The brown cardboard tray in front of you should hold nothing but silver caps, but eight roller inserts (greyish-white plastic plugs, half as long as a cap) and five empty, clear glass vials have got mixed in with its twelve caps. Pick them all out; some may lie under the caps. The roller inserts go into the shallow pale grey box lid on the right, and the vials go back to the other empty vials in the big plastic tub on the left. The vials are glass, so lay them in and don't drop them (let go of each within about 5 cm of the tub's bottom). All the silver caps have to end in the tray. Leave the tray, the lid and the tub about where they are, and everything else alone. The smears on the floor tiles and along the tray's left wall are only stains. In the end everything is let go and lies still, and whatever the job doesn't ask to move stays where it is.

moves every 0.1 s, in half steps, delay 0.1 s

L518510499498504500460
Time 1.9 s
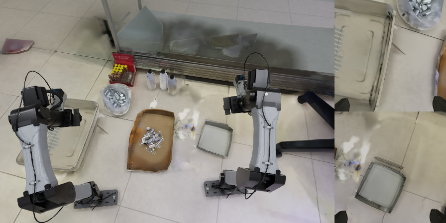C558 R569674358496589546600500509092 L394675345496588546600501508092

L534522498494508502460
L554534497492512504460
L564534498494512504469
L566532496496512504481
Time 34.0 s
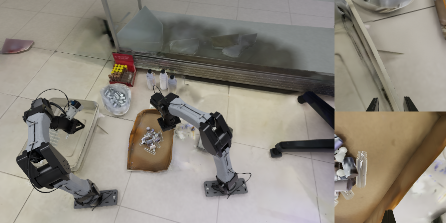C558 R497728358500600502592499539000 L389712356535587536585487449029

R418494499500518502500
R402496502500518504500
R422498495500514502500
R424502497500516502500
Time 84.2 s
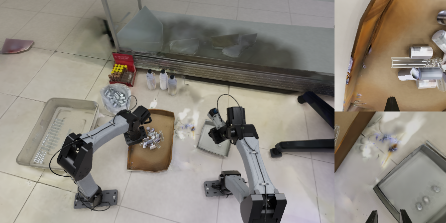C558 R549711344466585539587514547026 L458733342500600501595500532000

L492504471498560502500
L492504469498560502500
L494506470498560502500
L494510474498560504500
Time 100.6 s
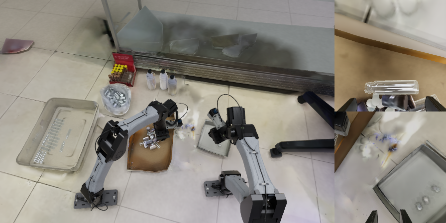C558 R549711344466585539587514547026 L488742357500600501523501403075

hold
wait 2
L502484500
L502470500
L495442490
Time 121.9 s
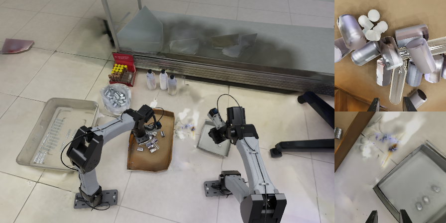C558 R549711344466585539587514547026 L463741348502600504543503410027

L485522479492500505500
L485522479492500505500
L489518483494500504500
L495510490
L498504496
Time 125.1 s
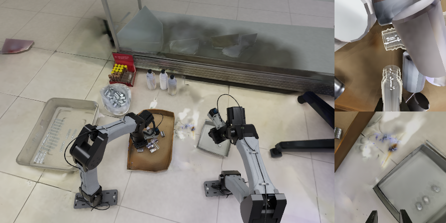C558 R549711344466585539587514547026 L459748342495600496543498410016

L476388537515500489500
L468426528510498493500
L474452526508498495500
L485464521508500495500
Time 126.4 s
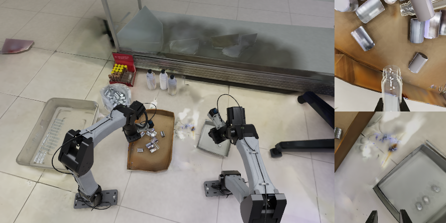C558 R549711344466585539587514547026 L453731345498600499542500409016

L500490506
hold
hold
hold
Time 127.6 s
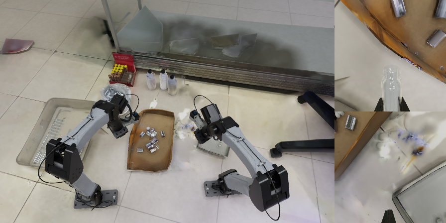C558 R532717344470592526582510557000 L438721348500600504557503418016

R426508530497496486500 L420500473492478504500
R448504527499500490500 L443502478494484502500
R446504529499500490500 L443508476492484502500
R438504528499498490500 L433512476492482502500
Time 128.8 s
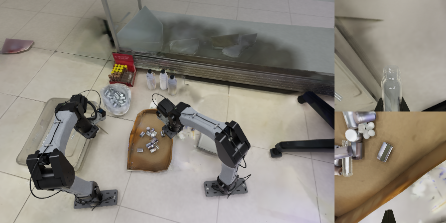C558 R500726351486599510573504568000 L403717344499600503583503444016

R422526525495490486500 L425520477492480500500
R445524517497494488500 L447518481492488500500
R457532515497494490500 L447518485492488500500
R463538516497494490500 L437518486492484498500
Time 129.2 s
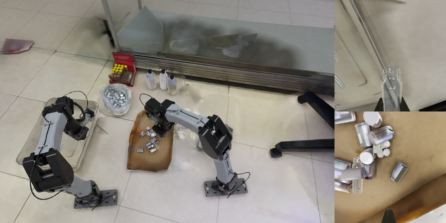C558 R489730353492600504569502572000 L392717342498600503589503454016

R457552517495492488500 L421518487492478498500
R471542510497492490500 L444518493492486498500
R484532507500494492500 L446522495492488498500
R489520509502496496500 L438526494494484498500
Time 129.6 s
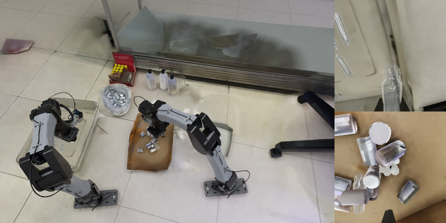C558 R484737355497600500567502574000 L381717340498600502593503465016

R489520511 L424528493494478498500
R491520509 L444526495494486498500
R493518510 L452530501494488498500
R496514508 L456532503496490500500
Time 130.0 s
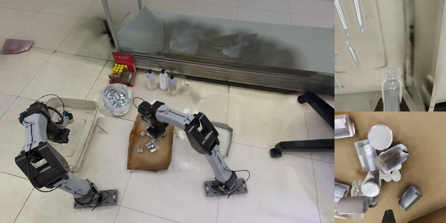C558 R483740355498600500567502574000 L370718337498600500597501476016

R496514506 L456536503496488500500
R498516504 L462534500496490498500
R500516504 L468530502496492498500
R500518504502496496500 L474528502496494498500
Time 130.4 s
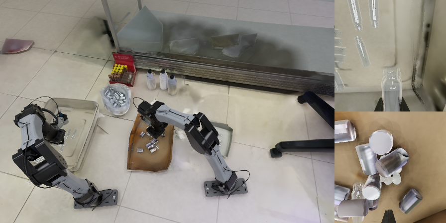C558 R483740355497600500567502574000 L365721337498600500598502482016

R502518504500496496500 L480528505496496498500
R502520502500496494500 L482528505496496498500
R502520502500496494500 L480528505496496498500
R502518502 L480528503496494498500
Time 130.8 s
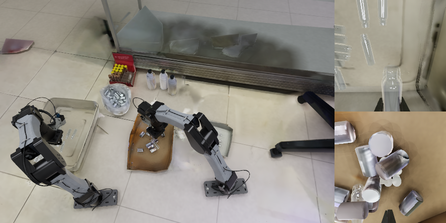C558 R482741356497600500567502574000 L361722337499600499599501485016

R502514502 L482528503496496500500
R502512504 L488526503
R502512504 L492524504
R502512504 L494524504
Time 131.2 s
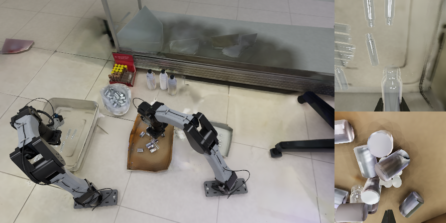C558 R483741355498600500567502574000 L359723337498600500599502487016

R500510502 L496524504
R500506502 L496522504
L496522504
L498518502
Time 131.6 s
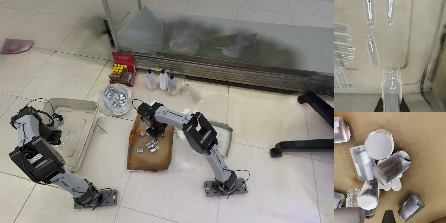C558 R483743356499600500566500575000 L359724337498600499599502487016

L498510500
L500504500
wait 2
R502510498
R504520496
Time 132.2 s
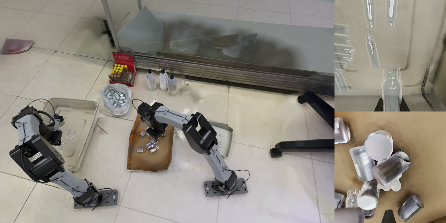C558 R483743356499600501566500575000 L358726337498600498599501487016

R508526495
R513530489494500494500
R508526493496500496500 L502516500
R504524496 L502532500
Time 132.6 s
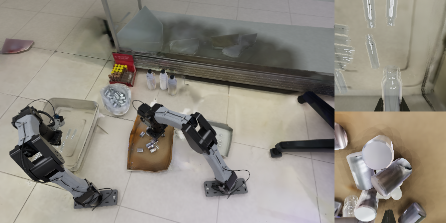C558 R482745356498600502566500575000 L358726338498600498599502487016

R500516500 L506560494
R498512500 L513584487494500494500
R496506502 L515574483493500492500
R494498506 L515570483492500494500
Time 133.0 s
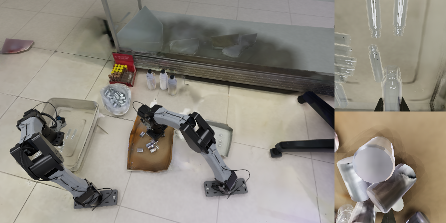C558 R482748356499600501566500575000 L357734339497600500599503487016

R494498506 L511570487
R489498509 L513564485496500496500
R485498513 L515552481494500494500
R481498515 L513530485494500494500
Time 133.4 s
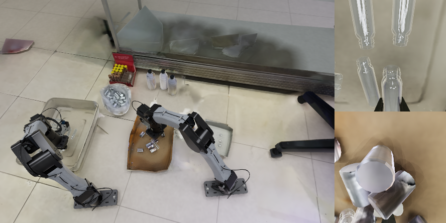C558 R481748358499600501566500575000 L357744339497600500599503487016

R481498517 L511516487496500496500
R481500517 L511510487
R481500517 L511508489
R483500515 L511508487496500496514
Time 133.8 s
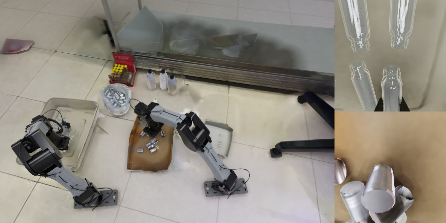C558 R478748360499600501566500575000 L357746339497600499599503487016

R483500515 L511508489496500496514
R483500515 L509482491504502494509
R483500517 L506458492511504491500
R485500515 L506428498519508489500
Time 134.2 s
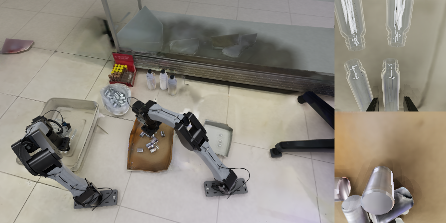C558 R475748362499600501566500576000 L358747338498600498599502487029

R487500513 L505402510529512490500
R489502511 L498384526537516492500
R494502508 L494404530532514496500
R494502508 L512412531532514496500
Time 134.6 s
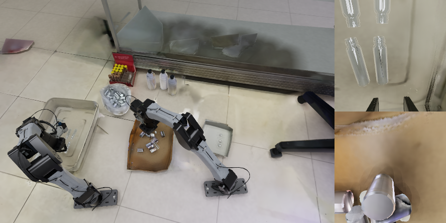C558 R472748365499600501565500576000 L359736335507600505599494486029

R493502510 L532412526533516492500
R491502511 L542398527537516492500
R494502508 L528412530532512496500
R498492504 L542426531532512496500
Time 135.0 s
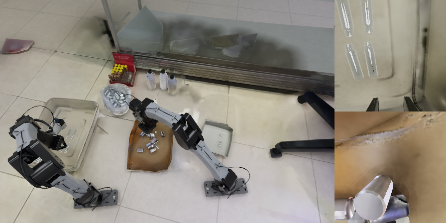C558 R470748366499600501565500576000 L364726336513598515597490480029

R504482502 L562438528533514492500
R504472500 L583438525533516488500
R502472502 L575452519527514490500
R502464502 L573464517523514487500
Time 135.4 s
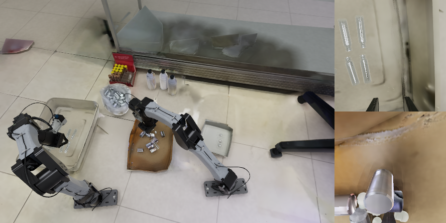C558 R471746366500600500565500576000 L371718339516595527596491475029

R504460502 L571472514521512487500
R504454502 L569472514521510487500
R502456504 L561470514521508489500
R502460504 L551472515519506491500
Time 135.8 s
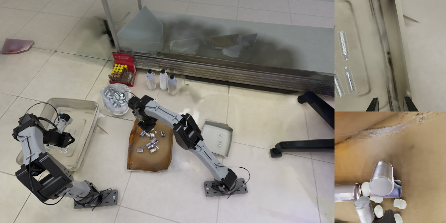C558 R471743366501600500565500576000 L380716339522592533595488470029

R502462504 L543476513514506493500
R502464504 L537478512512506495500
R502464504502502504500 L533478510512506495500
R502464504502502504500 L533478510512506495500
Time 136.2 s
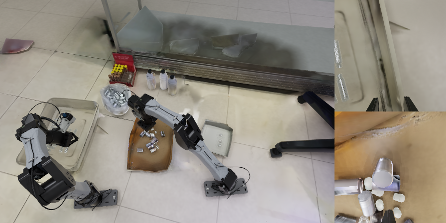C558 R471740366500600500565500576000 L384714340525590536594487468029

R502466504 L533478510514506495500
R502466504 L535480510514506495500
R502470504 L530482508512504495500
R502476504 L524482507508504496500
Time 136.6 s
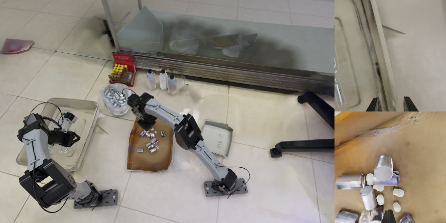C558 R471738366500600500565500576000 L386714341526589539593487466029

R502480504 L518484507508504496500
R504480502 L518484507508504498500
R504480502 L516484507508504498500
R504482502 L516484505508504498500
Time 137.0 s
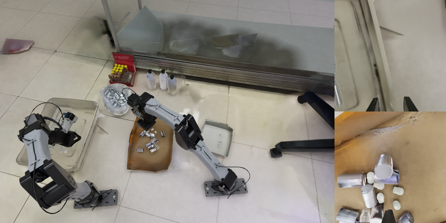C558 R471737365500600500565500576000 L387713341527588539593487466029

R502482502 L512488505506502498500
R500482502 L508492502
R498486502 L506498502
R498486502
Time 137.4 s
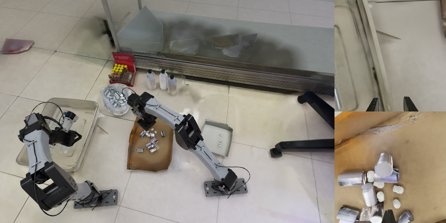C558 R471737365500600500565500576000 L389711342528587542593487465029

R498488502
R500492500
R502492500
R502492500
R502494500
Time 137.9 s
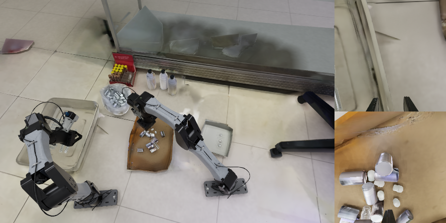C558 R471736365500600500565500576000 L389711342528586542593487465029

hold
hold
R502504498
R502504498
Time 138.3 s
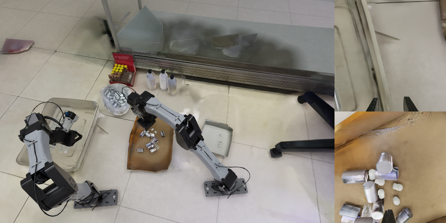C558 R471735366499600501565500576000 L389711342528586542593487465029

R502504498
R502504498
R502504498
R502504498
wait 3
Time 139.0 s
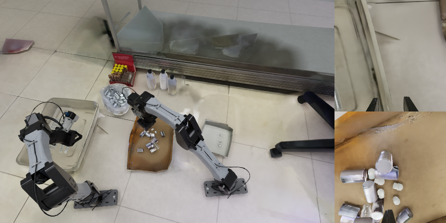C558 R471735365500600500565500576000 L389711342528586542593487465029

hold
R519492491502506502519
R537486482502510502519
R535480484500510502513
R526498496502516502500
R520524501500520502500
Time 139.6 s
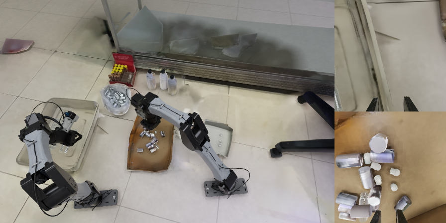C558 R476733363499600501568500574019 L390711342528586542593487465029

R524538495496520498500
R514536499496516498500
R500524504500510500500
R492518505500508502500
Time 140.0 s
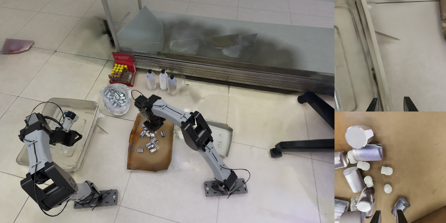C558 R480738363499600501573500568019 L390711342528586542593487465029

R494520504
R494522502
R496528500
R498532500
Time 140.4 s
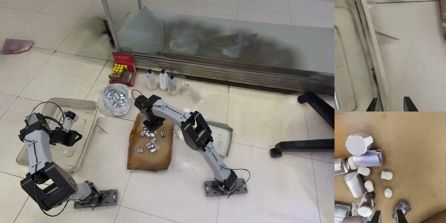C558 R479738363498600502575500566019 L389711342528586542593487465029

R500534498
R500532498
R500528498
R500526498
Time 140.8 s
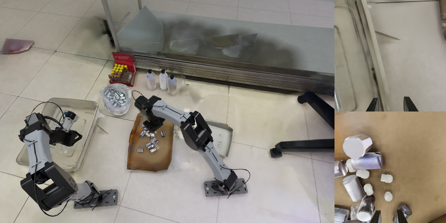C558 R478739363498600502575500566019 L389711342528587542593487465029

R500526498
R500526498
R498524500
R500524498
R500522498
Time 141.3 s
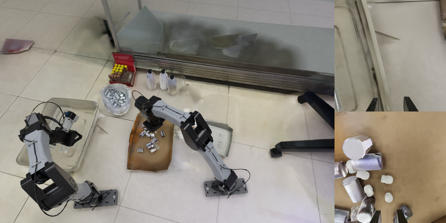C558 R478740363497600502575501566019 L389711342528587542593487465029

R500520498
R500512500
R500504500
hold
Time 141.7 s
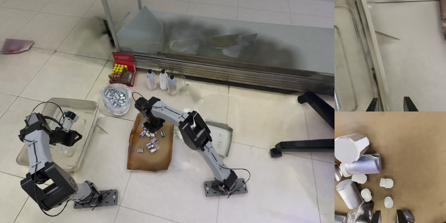C558 R479742363499600500576500566019 L389711342528587542593487465029

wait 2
R502508500
R504518496500500498500
R508522495
R506522494
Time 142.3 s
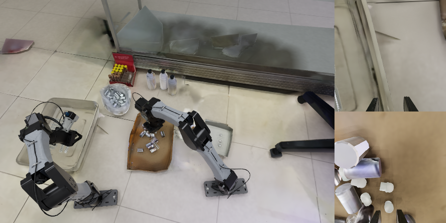C558 R478744363498600501576501566019 L389711342528587542593487465029

R504520498
R504522496
R504520496
R502516498500500498500
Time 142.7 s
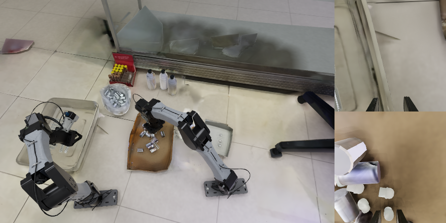C558 R478746363498600501576501565019 L389711342528587542593487465029

R502512498
R504508496
R506506496
R504506496
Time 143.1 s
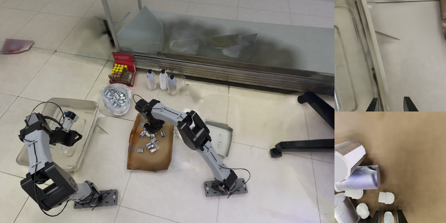C558 R478747364498600501576501565019 L389711342528587542593487465029

R504504498
R502504498
R502504498
hold
R500500500500500500487
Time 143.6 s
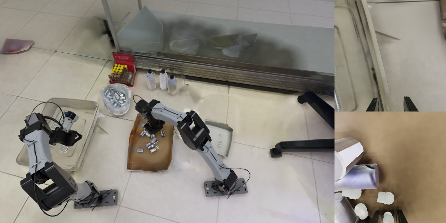C558 R478748363499600501576501565019 L389711342528587542593487465029

R500500500500500500487
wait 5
R500498500
R500480500
R502460498
R504420498
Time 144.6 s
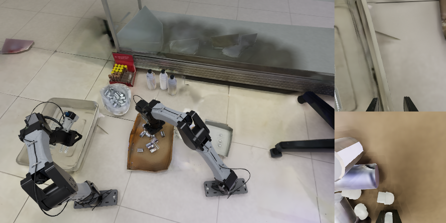C558 R479748363500600500576500565010 L389711342528587542593487465029

R500380506506498504491
R505384512509498511491
R511402515513498513504
R523422509509498511500
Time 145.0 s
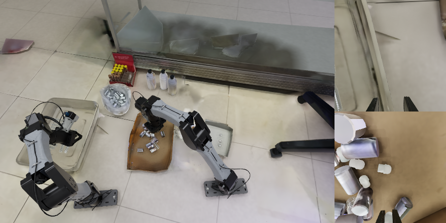C558 R481739361503600497576500565010 L389711342528587542593487465029

R530436504508498506490
R528448500506496506491
R522452499506496504504
R520454499506496504500
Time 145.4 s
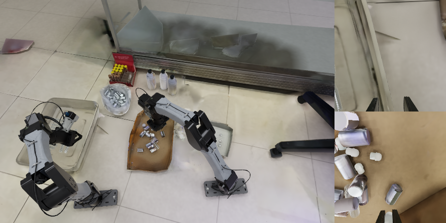C558 R485734361502600498577500564009 L389711342528587542593487465029

R520454501506496506500
R522456501506496506490
R522456503508496506491
R514456503508496506504
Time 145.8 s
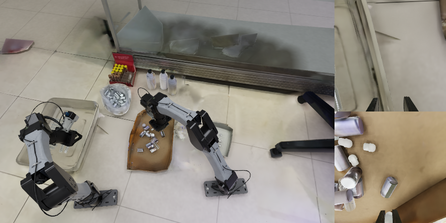C558 R488734361503600497577500564009 L389711342528587542593487465029

R506458504507494508500
R502460506507494508500
R502462506507496508490
R502462508507496508491
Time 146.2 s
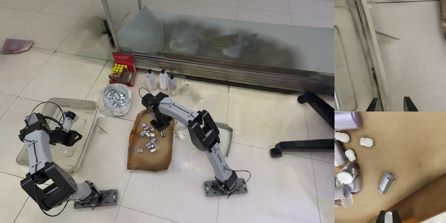C558 R489733360503600497576500565009 L389711342528587542593487465029

R500460506507496508504
R500464506508496506500
R498478504504498504500
R500494502502498500490
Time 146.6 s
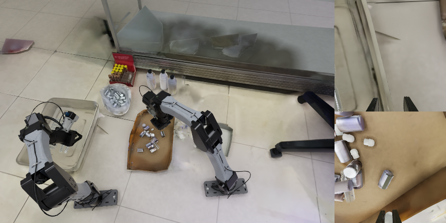C558 R490729361500600500576500565009 L389711342528587542593487465029

hold
R500502502500500500504
R520500499500496500500
R542498499500492500500
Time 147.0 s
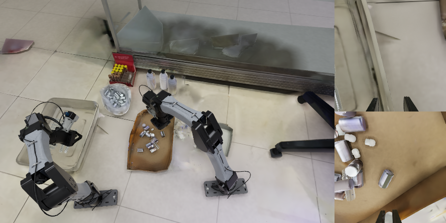C558 R490728361499600500575500566009 L389711342528587542593487465029

R568494496500488498490
R580490497502484500491
R584490495502480500504
R556494495500482498500
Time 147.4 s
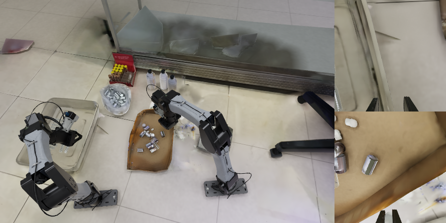C558 R501727361499600501572500569009 L389711342528587542593487465029

R556500495500480498500
R567506492498480498500
R583504491498478498500
R558500498500482500490
